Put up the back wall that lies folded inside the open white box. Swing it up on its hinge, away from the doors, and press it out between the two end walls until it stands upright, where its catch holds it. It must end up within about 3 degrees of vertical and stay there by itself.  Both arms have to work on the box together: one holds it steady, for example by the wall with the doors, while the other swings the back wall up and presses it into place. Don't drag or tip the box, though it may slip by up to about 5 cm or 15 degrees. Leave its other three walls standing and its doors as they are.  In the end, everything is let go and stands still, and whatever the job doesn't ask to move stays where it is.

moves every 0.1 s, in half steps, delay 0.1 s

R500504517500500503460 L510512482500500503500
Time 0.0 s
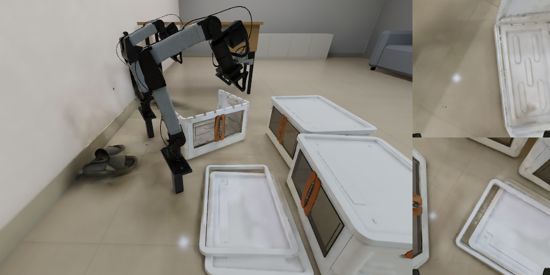C531 R526556445545586524546500411092 L448556596544587521545499411092

R500508531501498507460 L520522460
R501514547500498511481 L528530444501496504500
R501514552501500513500 L527528442506490503500
R501508555501500510500 L523524443507486501500
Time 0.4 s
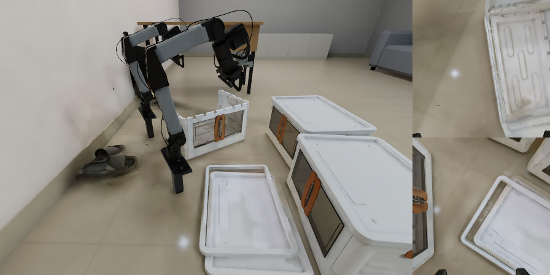C531 R526560450539589525549503413052 L453562588540590516540499408092

R503500554503502508500 L523528446507482501500
R504498555503502508500 L523530449506482500500
R504500555503504508500 L524530451506482500500
R504504555503502508500 L526532452506482500500
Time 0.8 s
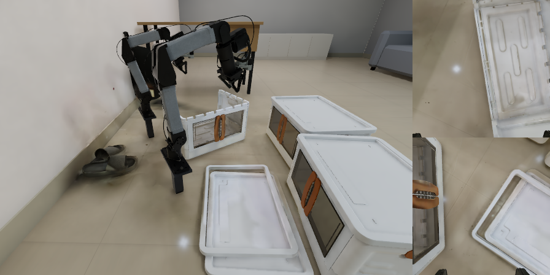C531 R526563460530592525551507414052 L458569576536591518540502408092

R501504555503502508500 L528538452506482500500
R503504554504502507500 L531544455506482503500
R501506555506502509500 L531550455506482503500
R501506558504502510500 L533550456506482503500
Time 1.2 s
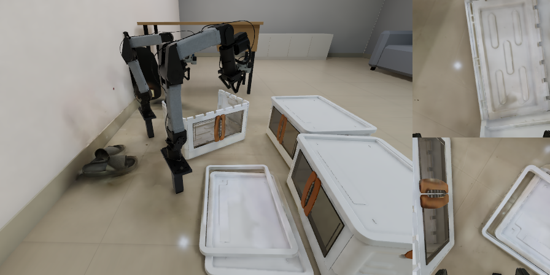C531 R526567468523594525551510414052 L462576566533592520541505409092

R503508559504500510500 L530550456506484503500
R500510562506500511500 L530552456506484503500
R498512561506500511500 L530554456506486503500
R496510561507498510500 L528556458506486503500
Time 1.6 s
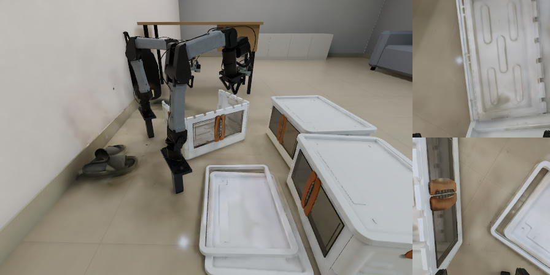C531 R526571477517596524551513415052 L467586556528594522544508410092

R496512561507498513500 L530560459506486500500
R496514561507498513500 L528562460506488500500
R496516561507498513500 L526562460506488503500
R493518561507498513500 L523566463506490503500
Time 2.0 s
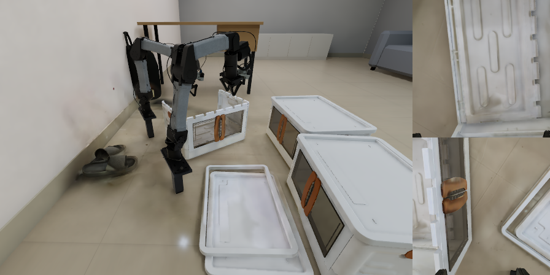C531 R525576485509597524551517416052 L472597548524594523546510412092

R493518561508498511500 L524568465506490503500
R494518562508498511500 L523568466506490503500
R496522561508498511500 L521572470506490503500
R496524561508498511500 L520574472506490503500
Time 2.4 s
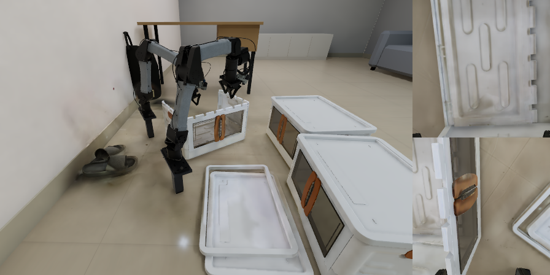C531 R524581492501597524551521416052 L475608541520595525547513413092

R494526559508498511500 L516576473506492503500
R494526559508498511500 L516578476506492503500
R494528557510498513500 L513578479507492504500
R493530555510496513500 L513580482507492504500
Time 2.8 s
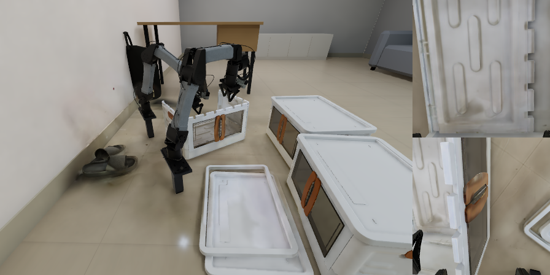C531 R523588499493597525550525417052 L478622536516595526548515414092

R491530548508496511500 L511574483506494503500
R491526542507496510500 L510562487504494501500
R490522535507498510500 L509550492506496500500
R491520531506498509500 L507542493504496499500
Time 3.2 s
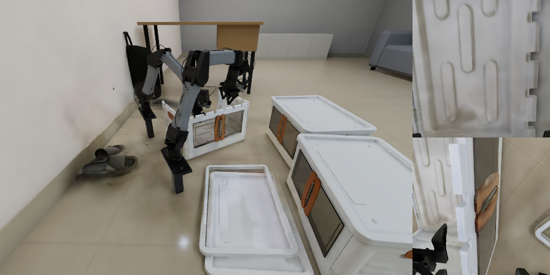C531 R522594505487596526549529418052 L479634533511595527549518415092

R493514524506498506500 L506530494
R491516520503498506500 L503524497504496499500
R491516517503498506500 L501524499
R491518517503498506500 L504524499
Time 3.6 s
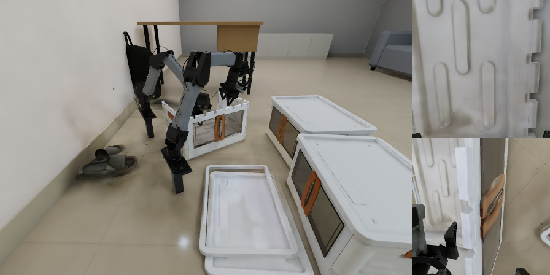C531 R522596507485595528549531419052 L480639533511595528550519416092

R490520516501498507500 L503524497503498500500
R490522516501498507500 L503522497
R490522516501498507500 L503522497
R489520514501498507500 L504520496
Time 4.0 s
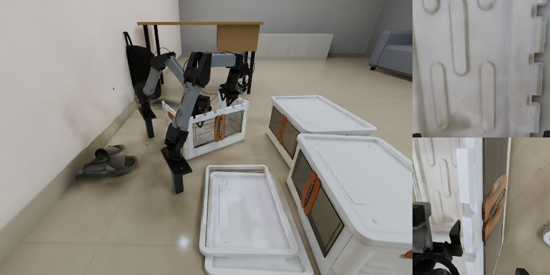C531 R521598508484595528549532419052 L480642533509595528550520416092

R490516513501498507500 L503514497
R491512511 L501510499
R491510511 L501508499
R493508510 L501508499
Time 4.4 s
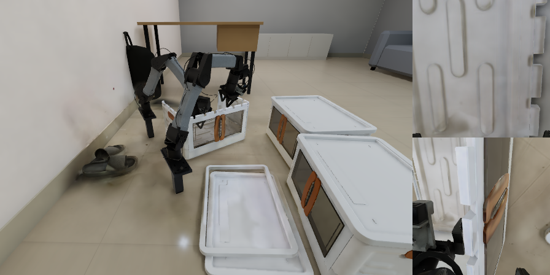C531 R521599508482594528549533419052 L480643532510595528550520416092

R493508510 L501508499
R494508508 L500506497
R496506504 L499504499
hold
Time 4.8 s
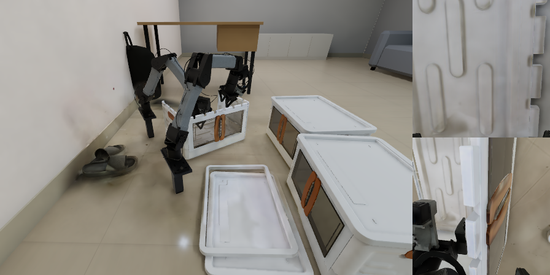C531 R520600509481594528549534420052 L480644532510595528550520416092

hold
hold
hold
hold
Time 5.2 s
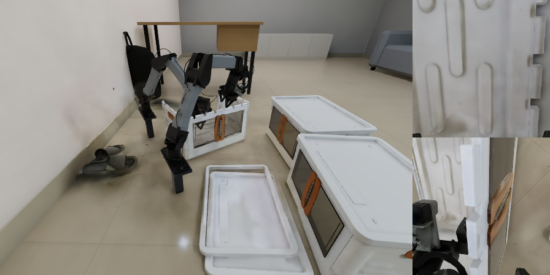C531 R520600509480594528549535420052 L480644532510595529551520416092

hold
hold
hold
R496510507 L507520490
R493522513 L514540477
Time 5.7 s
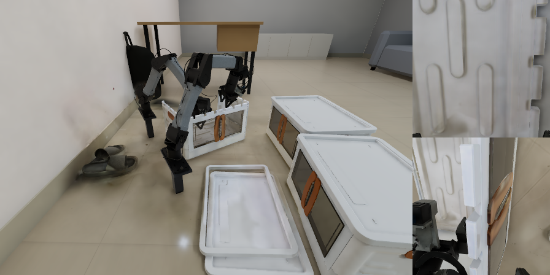C531 R520600509481594529549535420052 L480644532510595529551520416092

R487536516 L517560469
R484542516 L527562462
R486544514 L534564458
R487542513 L538554462496500493500
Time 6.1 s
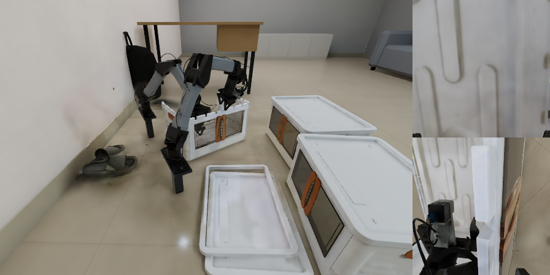C531 R518606513481594529549535420052 L479657530506595531550524417092

R491530508 L534534469496500493500
R493526504 L530528476496498493500
R496522504 L533522476494500491500
R496520504 L531522477494500491500
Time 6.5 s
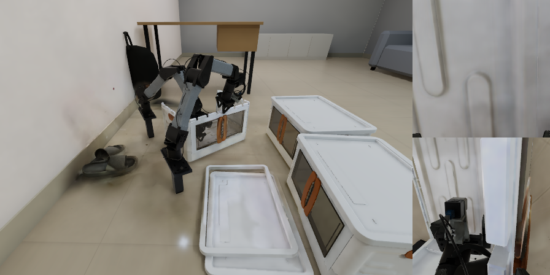C531 R517611514480594529549535420052 L480666528506595532551524417092

R497514503 L527512479496500493500
R497512503 L526506480496500493500
R500512503 L527506482496500493500
R499514501 L526512483496500493500
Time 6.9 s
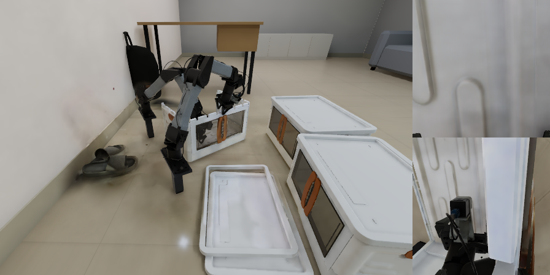C531 R516614515480594529549535420052 L481669527507595531551524417092

R499512501 L521516484
R497512503 L516522487
R496512504 L516526487
R496512504 L516528487
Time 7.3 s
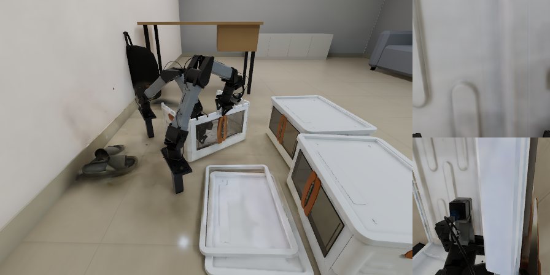C531 R516615516481594529548535420052 L482669527508595531552522417092

R494508503 L513528487
R494506503 L513528487
R494502503 L511528489
R494502503 L511528489
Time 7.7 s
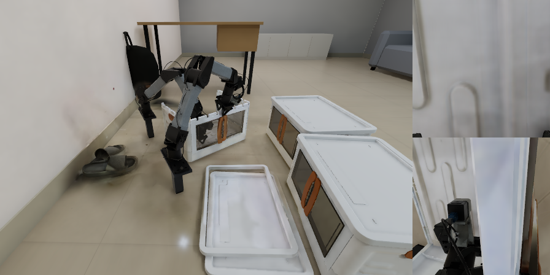C531 R516616516481594529548534419052 L483669527509595531552522418092

R494502503 L511528489
R494502503 L510528487
R494502503 L510528487
R494502503 L511528489
R506502489500492500495 L503514497492502497500
R517502475500484500495 L497502506487502493500
R514502477500486500493 L497488511487506487500
R500500500500500500500 L500500500500500500500
R500500500500500500504 L500500500500500500500
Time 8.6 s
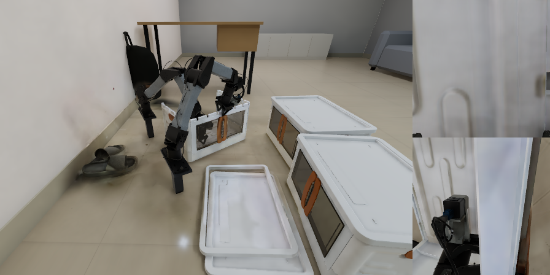C531 R516616514480594527552534422044 L484670527515595529554517417091

R501500496 L514500494
R503498494 L516502496
R504498493 L506500500
R504498493 L506500500
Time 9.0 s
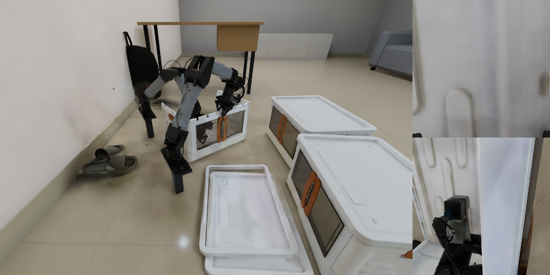C531 R516616515480594528552535422048 L484670527515595529553517417091

R510490490496498499495 L504482507499502496500
R517484486496496499495 L504464513497504494500
R523484486497496497493 L518454524503512486500
R530486487503496494493 L540442528506520475500
R528488492504498493493 L569440533511524466500
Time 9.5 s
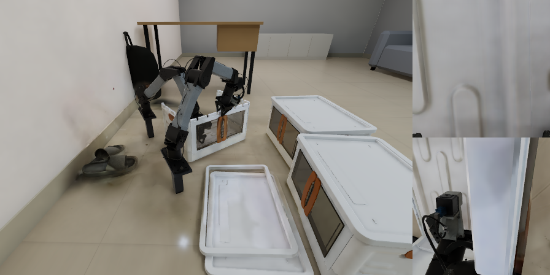C531 R515617513478594525552533421040 L483669528519594528552515416091

R524490493504498496493 L578442536517526466500
R521490493504500496493 L559454528517520477500
R520490494504500496493 L549462527518518484500
R518490496504500496493 L551466523517516483500
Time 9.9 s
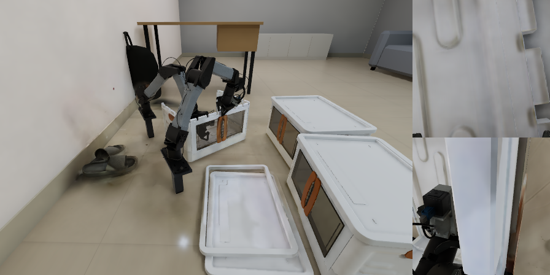C531 R516617512478595524553532422031 L491666531535589530546512412091

R516490496504498496493 L551472523517514483500
R513488499506498497493 L534480523516510490500
R513492499507498499493 L527488521516508493500
R510494501506500500493 L525494520514508494500
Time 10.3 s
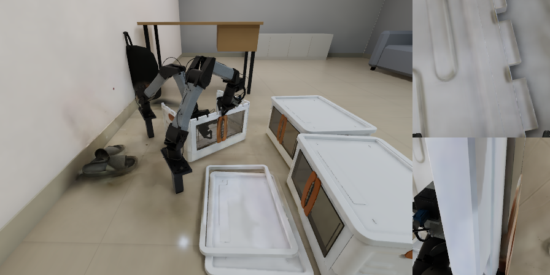C531 R517617512479595524554531422020 L498663533546582533541513410091

R510498501506502500495 L524498518514506494500
R508500500504502501495 L524498518513506496500
R508500500504502501506 L524494516510504496500
R510506499 L527492513509504494500
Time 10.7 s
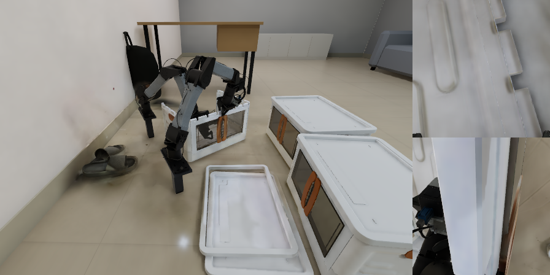C531 R517617512479595524555531422020 L500664534549579536539517409091

R511512497 L531492511510504493500
R511512497 L528492511509504494500
R510512496 L525490509506502497500
R510512496 L525484506
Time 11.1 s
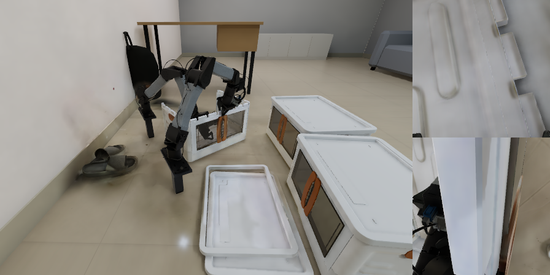C531 R517617512479595524555532423020 L501665535551578538537520409091

R510512496 L527482504
R511512497 L524484504
R511512497 L524484504
R511510497 L518488504
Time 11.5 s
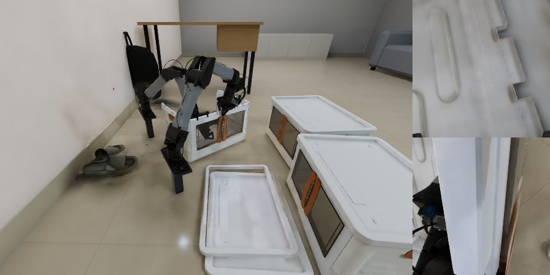C531 R517617512479595524555532423020 L502664535551577538538520409091

R511512497 L508492503
R511512497 L504496501
R511510497
R511512497 L503496500
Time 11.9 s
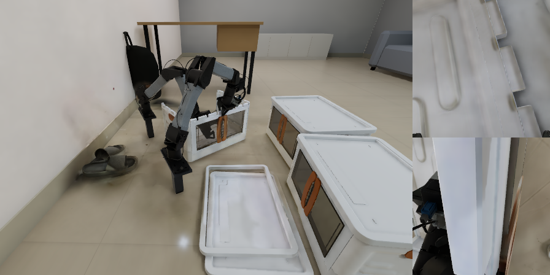C531 R517617512479595524555532423020 L504664536552576538537520409091

R511512497
R511510497
R510510496 L507510493
R511510497 L514520486
R511512497 L513532487
R511512497 L500540492
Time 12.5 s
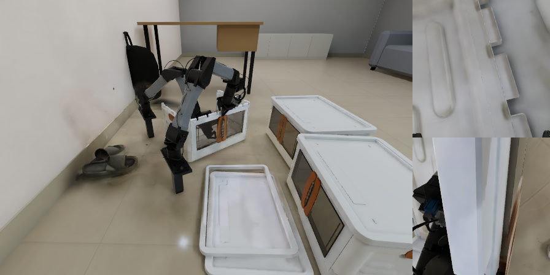C531 R517617512479595524555532423020 L507664535553576538538519409091

R511512497 L492540494
R511510497 L496532493
R511512497 L501524493
R511510497 L501522493
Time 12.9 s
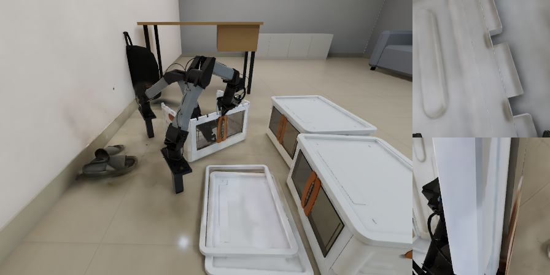C531 R517617512479595524555532423020 L506669535551577539537521410091

R511510497 L500518494
R511510497 L499520496
R511512497 L499520496
R511512497 L499516493
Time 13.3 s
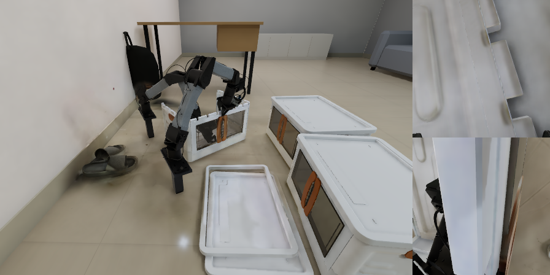C531 R517617512479595524555532423020 L506671535551577539537521410091

R511510497 L499512493
R510512496 L499508493
R511510497 L500508494
R510512496 L499508496
R511512497 L497508494
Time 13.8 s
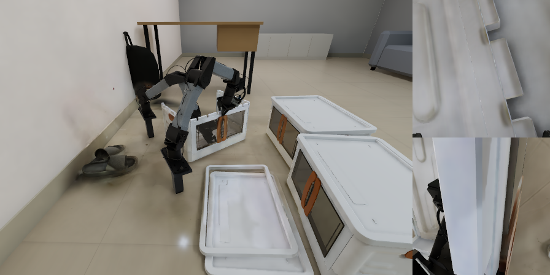C531 R517617512479595524555532423020 L506672535551576539537521410091

R511512497 L497506497
R511512497 L497504497
R511512497 L499502496
R511510497 L499502496
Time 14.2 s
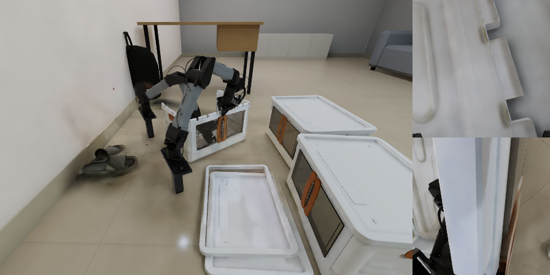C531 R517617512479595524555532423020 L506673535552576539537521410091

R511510497 L499502496
R511512497
R511510497
R511512497
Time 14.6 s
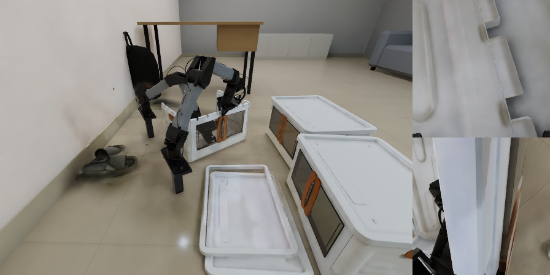C531 R517617512479595524555532423020 L506673535552576539538520410091

R511512497
R511512497 L493506504500496500500
R511510497 L486512508501494501500
R510510496 L477514517504490504500
R511512497 L472518525507488507500
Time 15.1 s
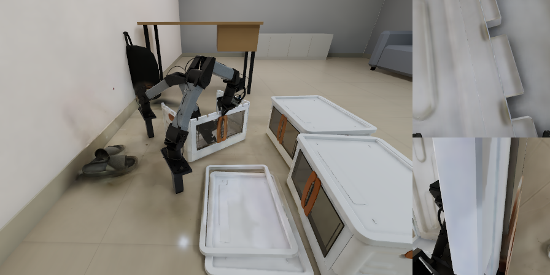C531 R517617512479595524555532423020 L506674535552576540540520410091

R511512497 L466520534508488509500
R511512497 L465522535510490510500
R511512497 L463524537511494511500
R511510497 L462524538513494513500
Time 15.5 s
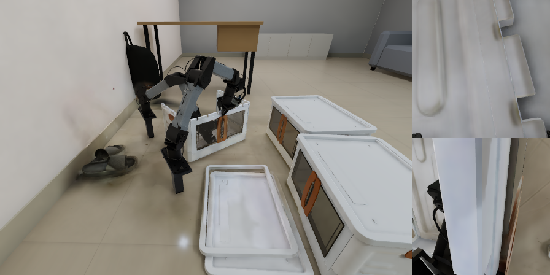C531 R517617512479595524555532423020 L505673536551575543544520413091

R511512497 L456524541516496516500
R511510497 L455526545517496517500
R511510497 L453526549517496517500
R511510497 L450528552520494517500
R511512497 L449528554520494517500
R511512497 L450528552518494518500
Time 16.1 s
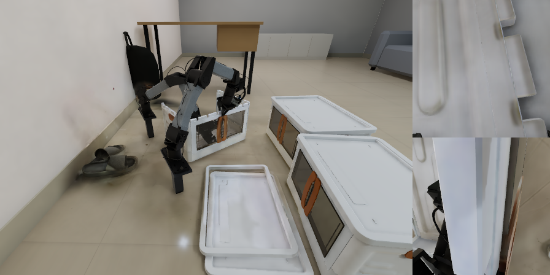C531 R517617512479595524555532423020 L505673536551575543545520413091

R511510497 L450528552518496518500
R510510496 L450526552518496518500
R511512497 L450528552518496518500
R511512497 L450528552518496518500
R510510496 L452526551518496518500
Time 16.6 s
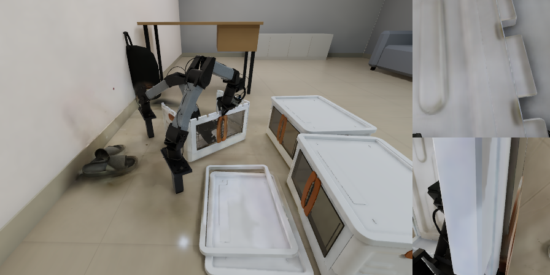C531 R517617512479595525555532423020 L505673536551574544546520413092

R511510494 L453528549518496518500
R511512494 L453526549517496517500
R511512494 L457510556517492514500
R511510494 L463492565518488510500
R511510494 L459476564514482506500
R511510494 L455460562510478504500
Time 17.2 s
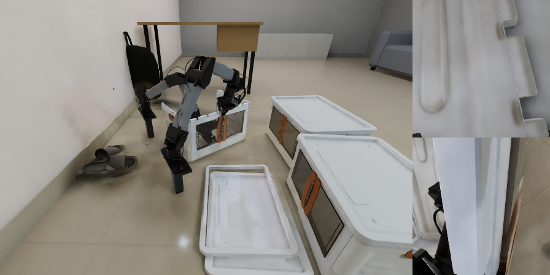C531 R517617512479594526555533423020 L504673537550574545547521414092

R511510492 L457436556507476501500
R514508489 L465418547504478499500
R517506486496504496500 L477398537504480496500
R517504486494504494500 L483386531504482496500
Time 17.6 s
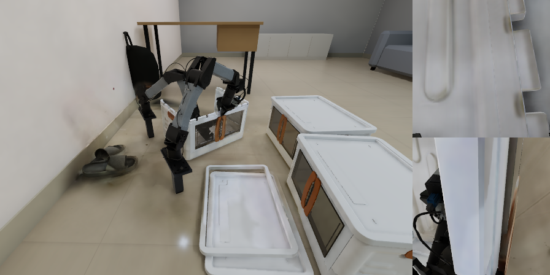C531 R516618513477593528555536425019 L499669541545575548552522418092

R518504484494506494500 L482380535513488501500
R517504486494504494500 L479380538520492506500
R517504486494504494500 L477380542530496513500
R517504486494504494500 L476382547537498520500
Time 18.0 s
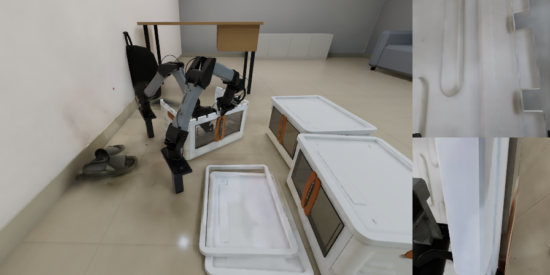C531 R516618514476593528555537425019 L498652541540576551555524420092

R517504486494506494500 L473384552540500526500
R517504486494506494500 L473384555542500528500
R516504484494504494500 L477386557535500524500
R516504484494504494500 L496382544521498513500
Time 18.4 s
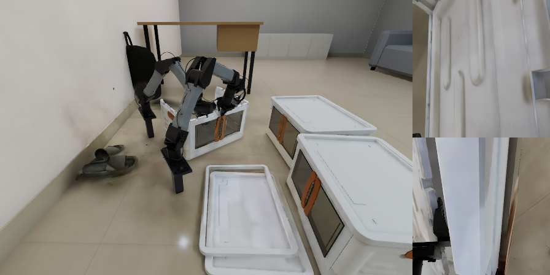C531 R516618514476593528555537425019 L491638547525571566547550428093

R516504484494506494500 L503406534513498504500
R516504484494506494500 L511432523504500496500
R516504484494504494500 L517452511500500492500
R516504484494504494500 L516456507499502490500
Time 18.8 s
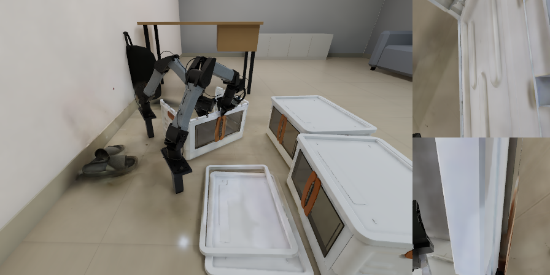C531 R516618514476593528555537425019 L489630551519567572543560433093

R516504484494504494500 L516456507499500490500
R516504484494506494500 L514456509499500490500
R516504484494506494500 L513460504499500490500
R516504484494504494500 L511470500497500492500
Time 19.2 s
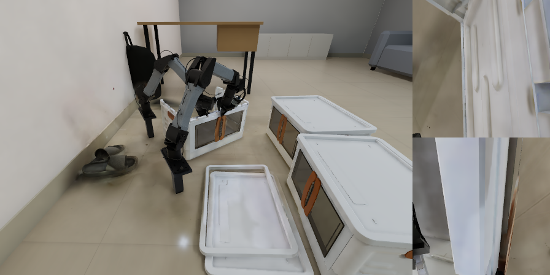C531 R516618514476593528555537425019 L490628552520567572544560433093

R516504484494504494500 L507484496
R516504484494506494500 L504496496
R516504484494506494500
R516504484494504494500
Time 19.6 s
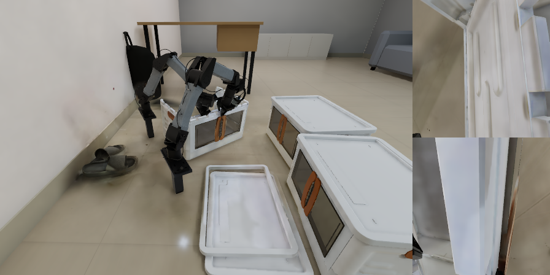C531 R516618514476593528555537425019 L491625552522566572545558432093

R516504484494504494500 L483490520492494500500
R516504484494506494500 L466480542486490503500
R516504484494506494500 L462482544486490503500
R516504484494504494500 L452488551482490507500
R516504484493504496500 L439500552479492513500
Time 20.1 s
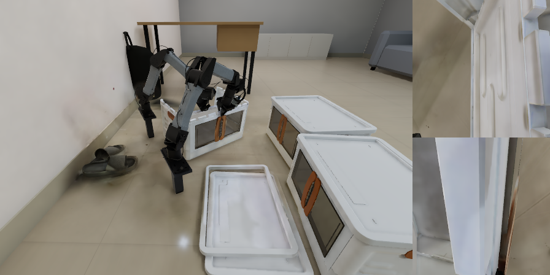C531 R516618514476593528555537425019 L490619557521570569550553431093

R516504484494506494500 L442508547480494514500
R517504486494506494500 L440508548476496513500
R516504484494504494500 L438514548470498513500
R516504484494504494500 L439516547472498514500
